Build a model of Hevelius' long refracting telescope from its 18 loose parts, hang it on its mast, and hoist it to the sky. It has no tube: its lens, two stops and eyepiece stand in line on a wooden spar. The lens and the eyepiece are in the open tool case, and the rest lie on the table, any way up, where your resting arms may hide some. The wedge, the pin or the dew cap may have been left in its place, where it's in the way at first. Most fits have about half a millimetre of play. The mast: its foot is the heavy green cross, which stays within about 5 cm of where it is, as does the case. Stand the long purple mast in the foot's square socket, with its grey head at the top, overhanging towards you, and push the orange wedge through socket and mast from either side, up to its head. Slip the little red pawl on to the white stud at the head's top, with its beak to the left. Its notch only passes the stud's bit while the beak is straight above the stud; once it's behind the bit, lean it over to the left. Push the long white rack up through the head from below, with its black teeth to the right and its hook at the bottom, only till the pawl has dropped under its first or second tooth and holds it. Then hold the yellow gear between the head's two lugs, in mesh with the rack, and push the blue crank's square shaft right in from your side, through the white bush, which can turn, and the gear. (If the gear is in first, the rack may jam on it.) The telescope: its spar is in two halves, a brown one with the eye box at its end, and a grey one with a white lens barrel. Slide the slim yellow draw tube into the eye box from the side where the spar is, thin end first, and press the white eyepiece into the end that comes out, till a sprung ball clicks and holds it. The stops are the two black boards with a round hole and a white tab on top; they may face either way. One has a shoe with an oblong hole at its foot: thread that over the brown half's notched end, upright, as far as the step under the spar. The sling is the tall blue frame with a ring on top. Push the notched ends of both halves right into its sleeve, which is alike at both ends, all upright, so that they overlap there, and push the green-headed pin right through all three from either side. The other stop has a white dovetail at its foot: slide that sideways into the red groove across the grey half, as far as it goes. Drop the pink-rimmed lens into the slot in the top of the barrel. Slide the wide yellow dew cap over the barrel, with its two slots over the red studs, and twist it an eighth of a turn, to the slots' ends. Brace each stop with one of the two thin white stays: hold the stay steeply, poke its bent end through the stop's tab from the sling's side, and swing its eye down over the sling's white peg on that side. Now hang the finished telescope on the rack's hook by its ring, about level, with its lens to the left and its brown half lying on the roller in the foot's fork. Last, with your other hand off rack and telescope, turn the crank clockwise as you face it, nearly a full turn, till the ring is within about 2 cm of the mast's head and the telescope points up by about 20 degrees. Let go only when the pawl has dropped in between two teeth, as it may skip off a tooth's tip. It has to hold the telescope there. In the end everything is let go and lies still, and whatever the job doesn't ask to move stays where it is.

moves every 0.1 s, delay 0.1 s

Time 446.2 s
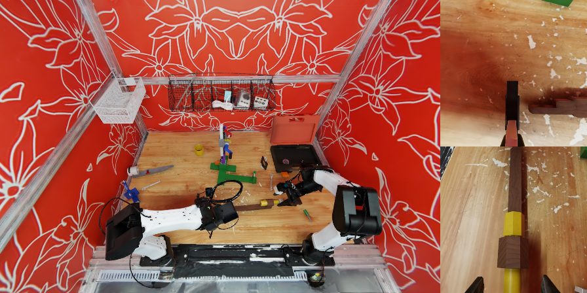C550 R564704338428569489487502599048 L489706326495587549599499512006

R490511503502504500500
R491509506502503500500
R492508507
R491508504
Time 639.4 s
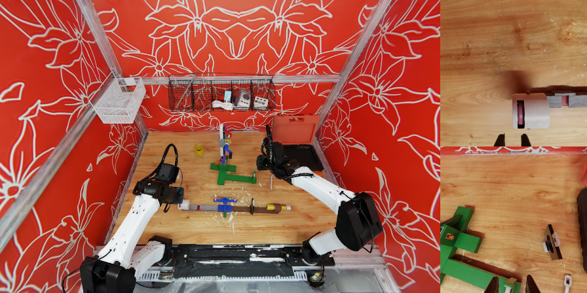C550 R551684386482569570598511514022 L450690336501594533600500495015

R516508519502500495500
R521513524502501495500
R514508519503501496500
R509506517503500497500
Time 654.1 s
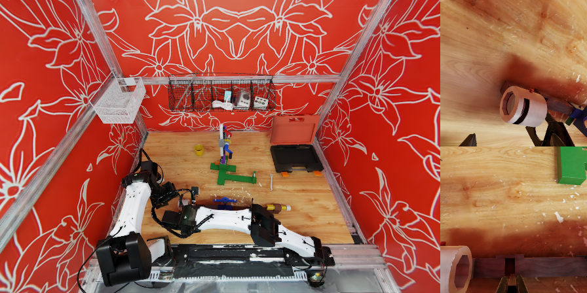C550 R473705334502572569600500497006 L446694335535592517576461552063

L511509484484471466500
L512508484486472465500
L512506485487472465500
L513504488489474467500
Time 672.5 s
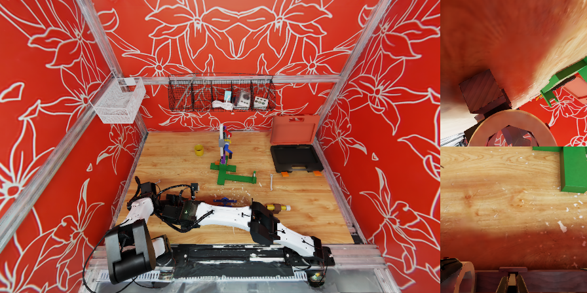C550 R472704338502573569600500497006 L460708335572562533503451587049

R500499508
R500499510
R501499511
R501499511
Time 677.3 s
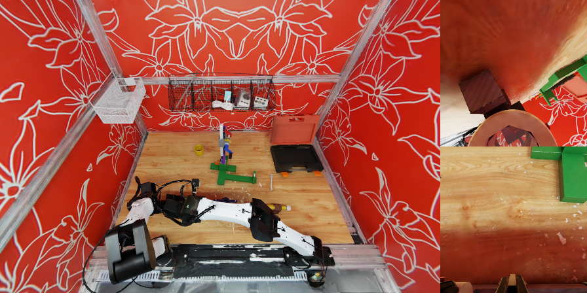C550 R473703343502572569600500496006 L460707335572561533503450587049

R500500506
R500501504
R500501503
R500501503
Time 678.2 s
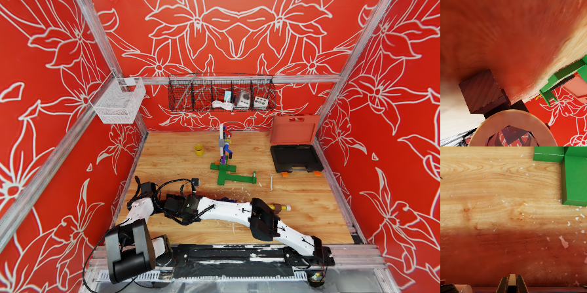C550 R472704343502572569600500498006 L460708335572561533503450587049

R502499502
R502499502
R502499501
R502499501
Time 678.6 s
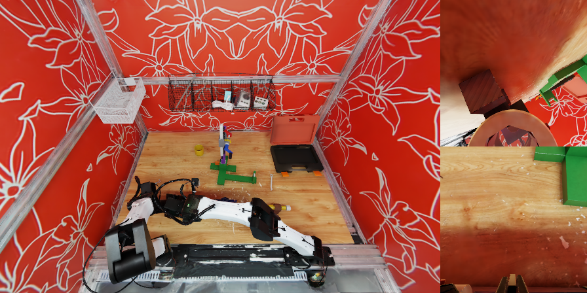C550 R472704344501573569600500498006 L460708335572561533503450587049

R501499501
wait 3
R501500499
R501501498
R503502500
R504503502500501500495
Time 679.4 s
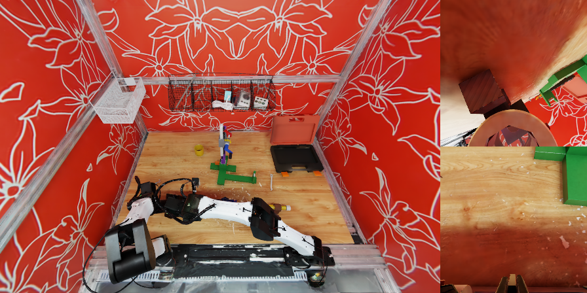C550 R473704344501573568600501498006 L460708335572561533503450587049

R504503502
R503503502
R503502502
R503502502
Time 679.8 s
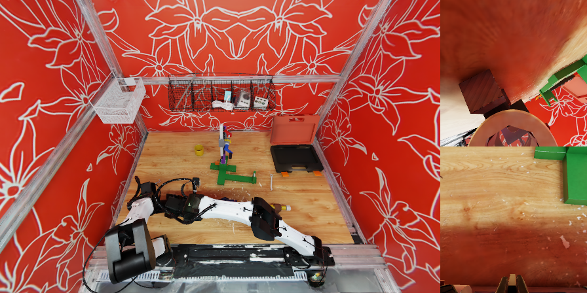C550 R473704344500573568600502498006 L460707336572561533503450587049

R503502502
R503502502
R503502502
R503502502
R503502502
R503502502
R503502502
R503502502
R503502502
R503502502500501499519 L500500499500500499516
R503502502500501499519 L501500499500500499516
R502502500500501499514 L501500499500500500514
R492503488 L500498505503500500500
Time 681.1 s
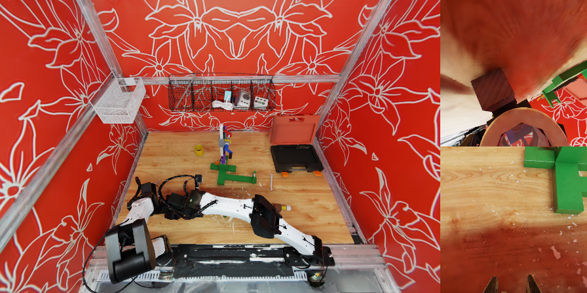C550 R476704350505572569600500493024 L460708334572562531503453588064

R489503481498496501500 L499498505504500500500
R490503484498497501500 L499498506504500500500
R490493478498497502500 L500498505504500499500
R490483474497497504500 L500498505504500499500
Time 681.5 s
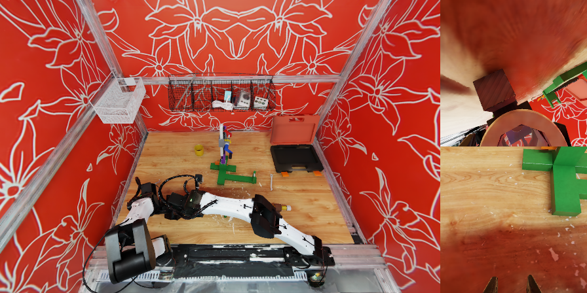C550 R476703347505572570600498495024 L460708334572563531503453588064

R494470479497497506500 L501498504503500499500
R497461485497498509500 L501498503
R513450499497498510500 L501498502
R525444507497498511500 L501498500
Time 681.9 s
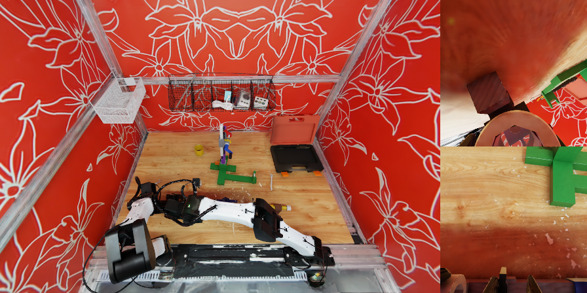C550 R476697341503572569600498499024 L460708335571562532503451587064

R542448511498497508500
R552453516499497506500
R554466513499496505500
R550475508499494505500
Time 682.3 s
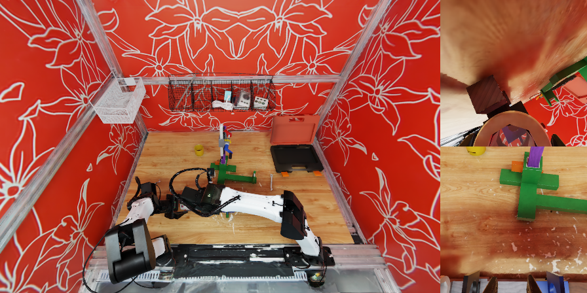C550 R497682345503573569600497499024 L460708335572561532503451587064

R548484503499493505500
R548489501499493506500
R543494499499494507500
R537497498500494508500
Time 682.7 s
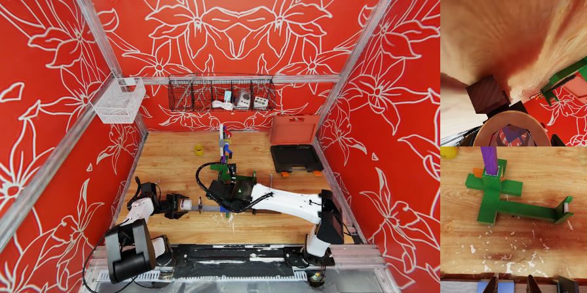C550 R519679345503573568600493502024 L460708335572561532503451587064

R524500498500494508500 L491494497
R517502498500494507500 L483487493500500501500
R502500501500495508500 L479479491501504507500
R493499502500496508500 L481472491503510513500
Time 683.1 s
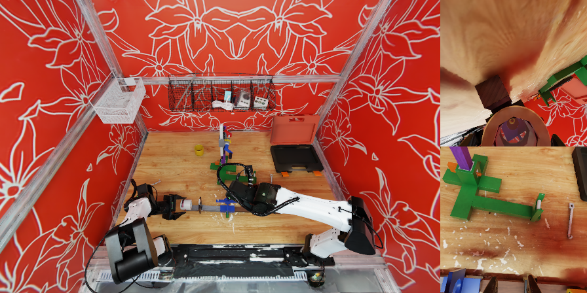C550 R532680343502573569600493505024 L456705334571562535501450587064

R486497503500497508500 L484475493504516522500
R486498503499498508500 L485480495504518528500
R487498502499498508500 L483487503505519533500
R487498502499498508500 L481491512506519536500
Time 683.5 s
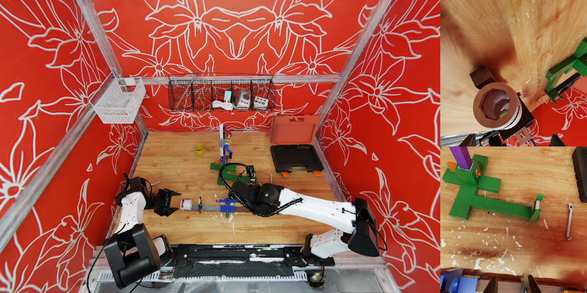C550 R531680344500573569600494507024 L451697335561573530525446580064

R489498502500499507500 L478493526509517539500
R493498502500499505500 L477494538511516541500
R496498501500500503500 L478495552514514542500
L479495564518512542500
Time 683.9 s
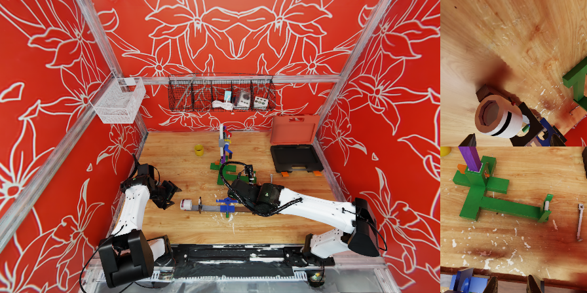C550 R528679344495573568600500508024 L449695342539589526559455567064

L484495574522509542500
L488492582525508541500
L495491586527506538500
L499488589529504535500
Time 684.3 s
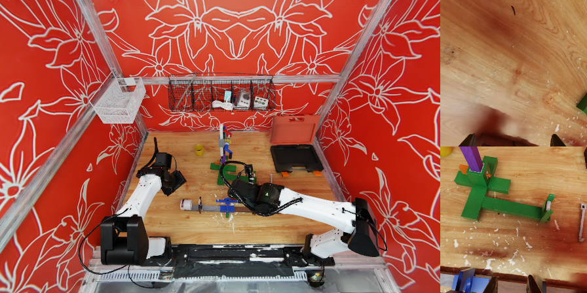C550 R528679344495573568600500508024 L450698360512593535582471549064

L506487589530502532500
L511485589531500530500
L517485587532499528500
L521485585533498525500
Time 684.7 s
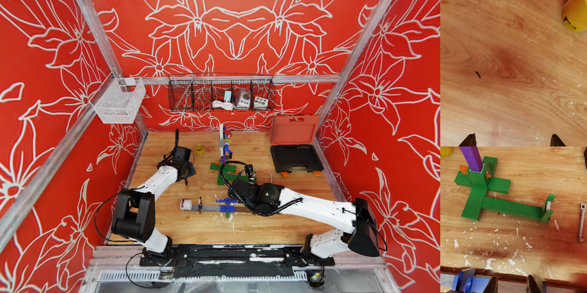C550 R528679344495573568600500508024 L455703381490585552592488537064

L525487580532496523500
L528488577532495520500
L526490570530494516500
L522492562528494513500
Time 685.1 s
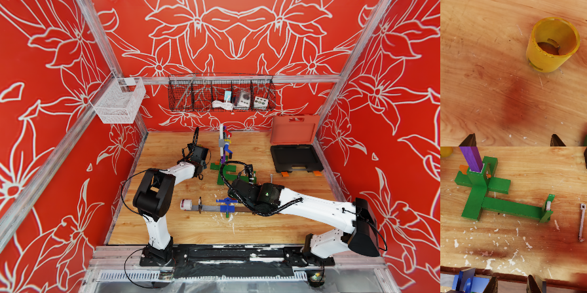C550 R528679344495573568600500508024 L465709400477570567595500532064

L511491553523493509500
L503490546520493507500
L500485533516494504500
L499482523513495503500
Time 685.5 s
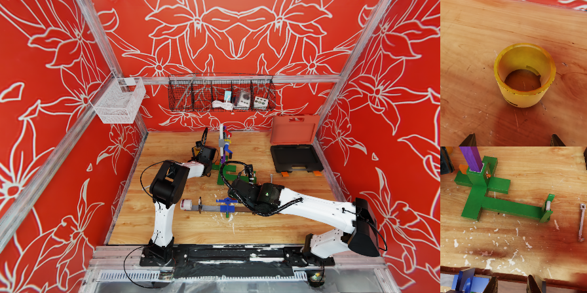C550 R528679344495573568600500508024 L468713411471560575594503534064

L500482515511495502500
L500483513510495501500
L500485512508496501500
L500487511508496501500
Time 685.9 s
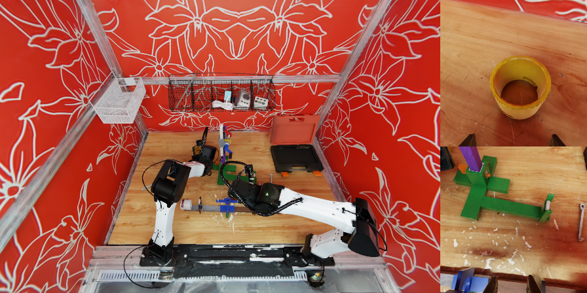C550 R528680344495573568600500508024 L468711413470557577594503535064

L500489509506496501500
L499494505504497501500
L499499502
hold
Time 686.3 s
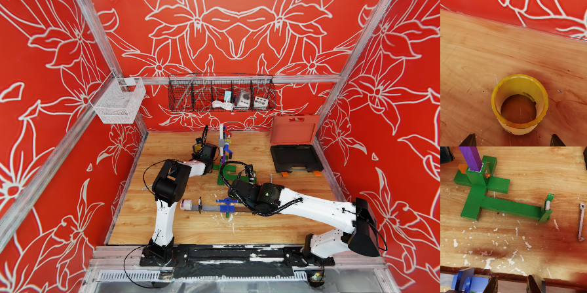C550 R528680344495573568600500508024 L467708416466552579592502538064

L501502499
L502501499
L502501499
L502501499
L502501499
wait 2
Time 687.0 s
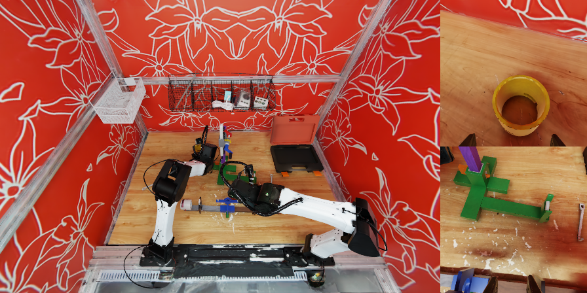C550 R528679344495573568600500508024 L467708416466551579592502539064

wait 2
L499500505496500498505
L498499511492499496505
L498498517487497494500
L496501515484497494500
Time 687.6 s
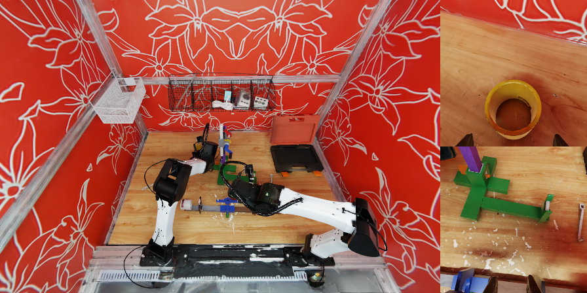C550 R528679344495573568600500508024 L469705420468554578592500538068

L490509507484497496500
L487520499485498498500
L488526496487499499500
L490524498490499499500
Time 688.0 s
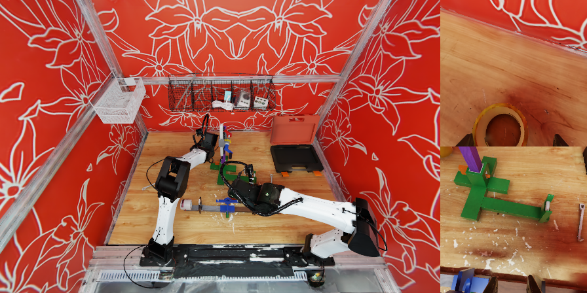C550 R528679344495573568600500508024 L468705424468562572591500541068

L492516500493499499500
L492511503496499499500
L491514503496499499500
L491515504496499499500
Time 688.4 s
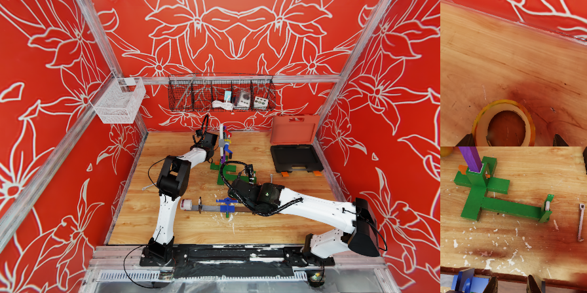C550 R528679344495573568600500508024 L468707425468564570591501541068

L491516502496500499500
L492516500496500499500
L492516498495500500500
L493516498495500500500
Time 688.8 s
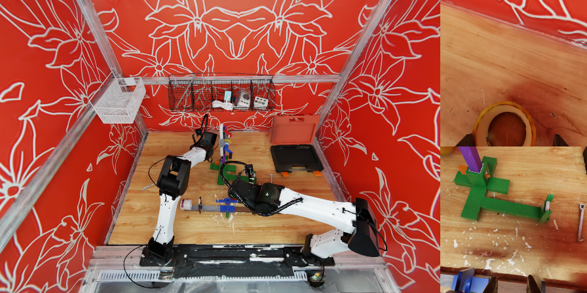C550 R528679344495573568600500508024 L467707426468564570591500541068

L493516498495500500500
L493516498495500500500
L493515497495500500500
L494515496495500500500
L496514495496500500500
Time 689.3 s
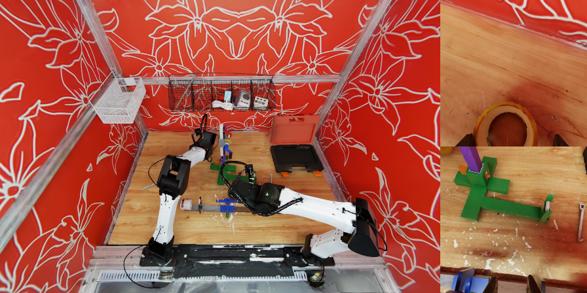C550 R528679344495573568600500508024 L466710427468566568591500542068

L499501496
L503489499
L504485502504500500500
L503485502504500500500
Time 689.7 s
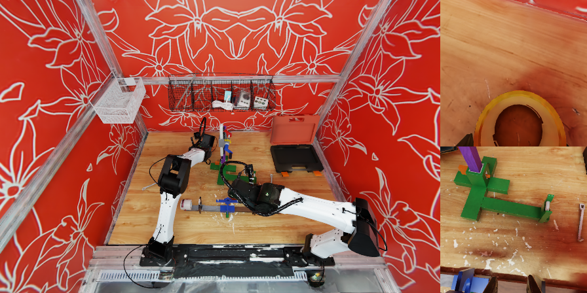C550 R528679344495573568600500508024 L464715425468569565591503542068

L501485502504500500500
L501486502504500500500
L501486502504499500500
L501487503503500500500
L501491503
L501495502
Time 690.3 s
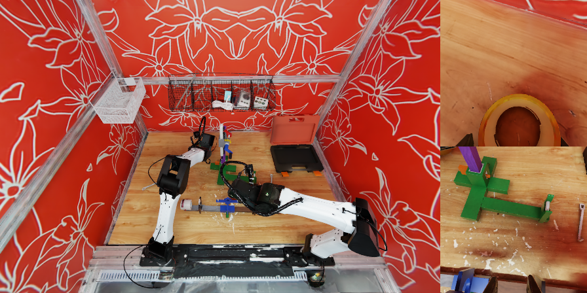C550 R528679344495573568600500508024 L464712425468567567591502542068

L501498502
L501498501
L501499501
L501499501
L501499501
hold
hold
L501499501
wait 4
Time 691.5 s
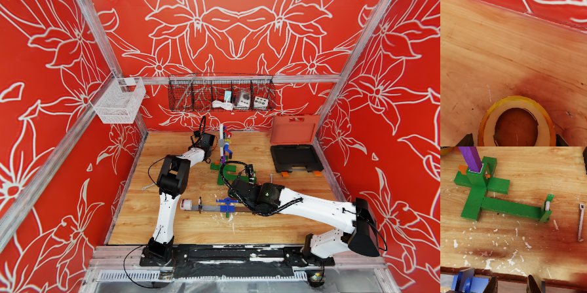C550 R528679344495573568600500508024 L464711426468567567591502542068

hold
hold
L500501500500499500460
L500501500500499500460
L499501500500500500460
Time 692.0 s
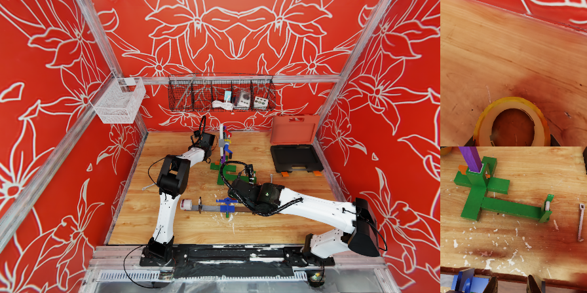C550 R528679344495573568600500508024 L465711426468567567591501542056

L499502500500500500460
L499502499500499500460
L499502499
L499502499
L499502499
L499502499
L499502500
L500502499
L499502499
L500502500
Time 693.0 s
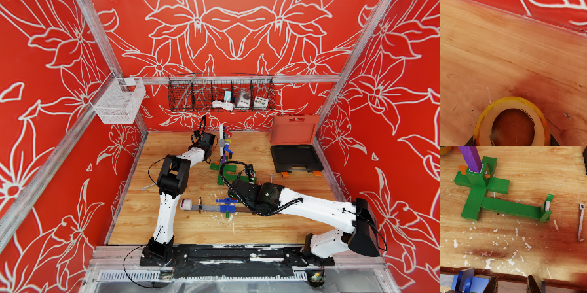C550 R528679344495573568600500508024 L464711426468566567591501542056

L500502499
L500502500
L500502500
L500502500
L500502500
L500502499499500500514
L500502500499500500510
L500502500499500500509
hold
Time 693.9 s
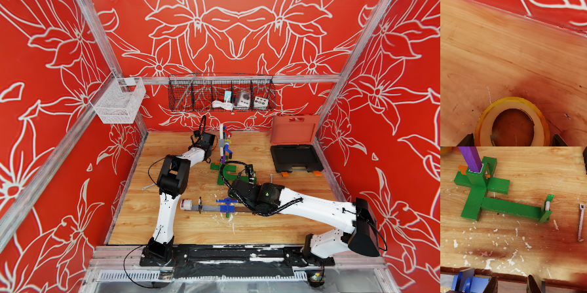C550 R528679344495573568600500508024 L464711426468566567591501542066

hold
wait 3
L498501502
L497501505500501500500
L497502504
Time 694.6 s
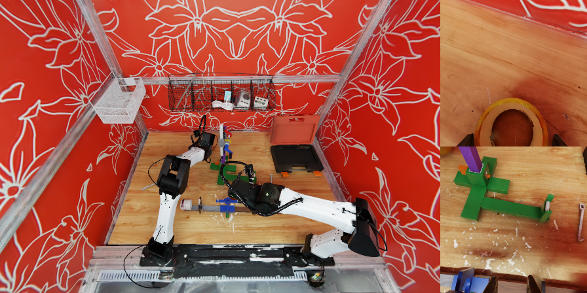C550 R528679344495573568600500508024 L465710426468566568591501542066

L497504505
L496504507500502500500
L496504507
L496505506
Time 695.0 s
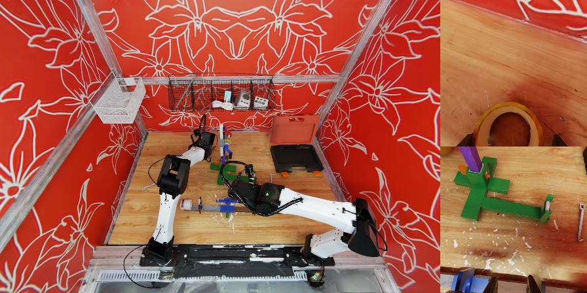C550 R528679344495573568600500508024 L465709427468566568591501542066

L497505505
L498505505
L498505504
L498504504
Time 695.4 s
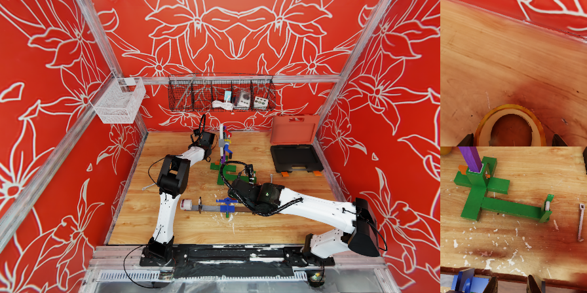C550 R528679344495573568600500508024 L464709427468566568591501542066

L498504504
L499502503
hold
hold
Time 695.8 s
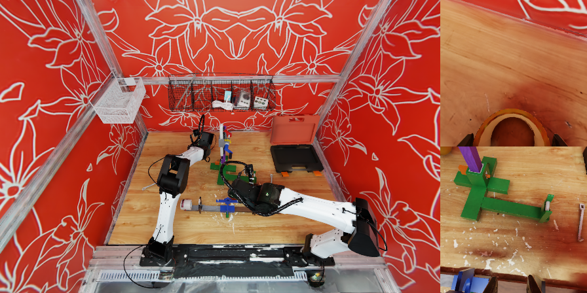C550 R528679344495573568600500508024 L464711428469566568591501541066

hold
hold
hold
hold
L500500499501500500460
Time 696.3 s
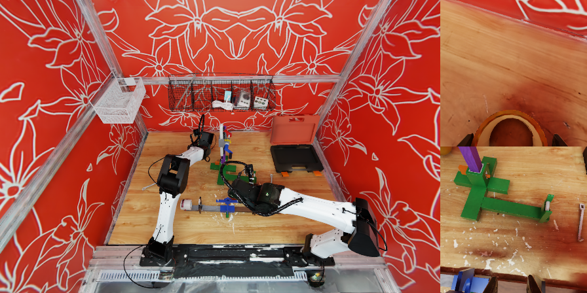C550 R528679344495573568600500508024 L464711428469566569591501541066

L500500499501500500460
L500500499500500500460
L500501498500500500460
L500502498499500501460
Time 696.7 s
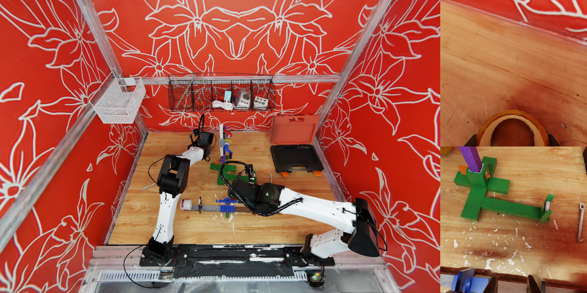C550 R528679344495573568600500508024 L464710429469565569591500541057

L500502498
L500501498
L499501498
L499501498
L500501498
L500502498
L499501498
L498501498
L498501498
L499501498
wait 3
L495488496499499499490
L491477493498499499490
L477474477492498495490
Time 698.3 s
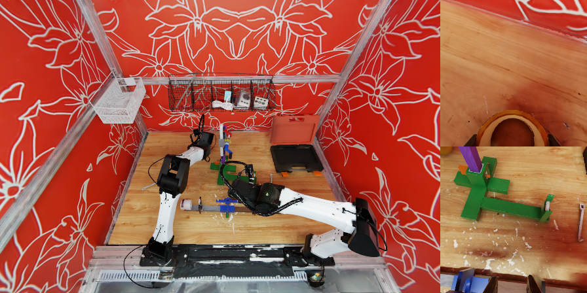C550 R528679344495573568600500508024 L464710428469566568591501541057

L463470464487497491490
L455471453484495486490
L455473447483493482490
L463483440480493478490
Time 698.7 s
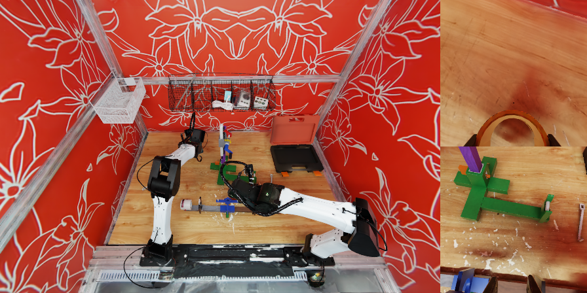C550 R528679344495573568600500508024 L449703416470578555589502546057

L470492434478493475490
L476498430477491471490
L479498427477489469490
L484498425479487466490
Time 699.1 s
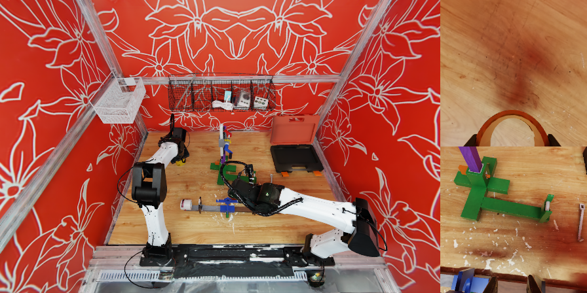C550 R528679344495573568600500508024 L436703396484593533583494556057

L489497424480485464490
L496498423482483461490
L501498424484481459490
L507499426487479458490
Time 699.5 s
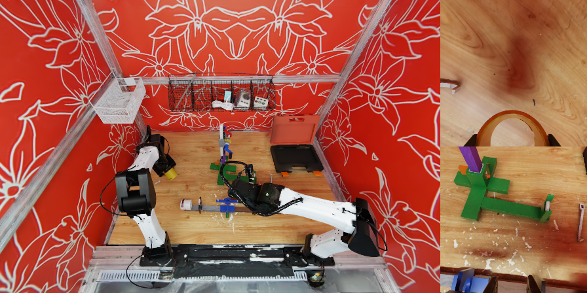C550 R528679344495573568600500508024 L428705373511598514566482573057

L512498429489478457490
L518498434492477458490
L521497439495476458490
L526497447498477461490
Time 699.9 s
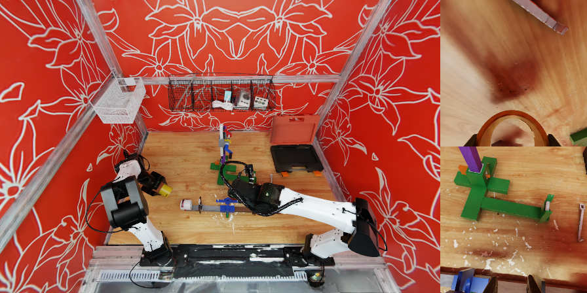C550 R528679344495573568600500508024 L427709349543590510535474590057

L529496456500478465490
L535493472503484473490
L538490485504489479490
L527487498506494486490
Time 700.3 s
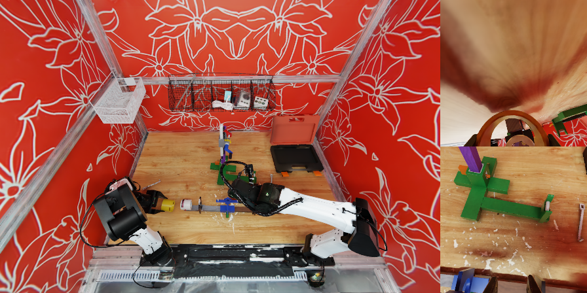C550 R528679344495573568600500508024 L435712334562577517510471595057

L516487505505495490490
L510488508504496493490
L509489506503496493490
L509489504502497493490
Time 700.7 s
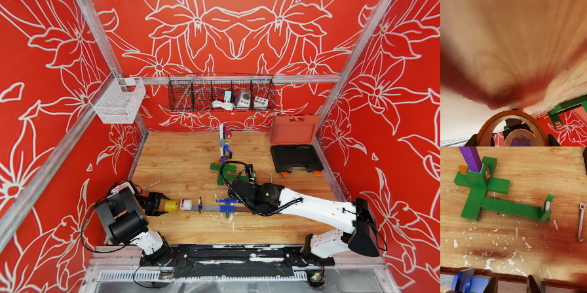C550 R528679344495573568600500508024 L437712335564574520508468594057

L509489503502497493490
L508490502501498494490
L507492501500498496490
L505495499499499497490
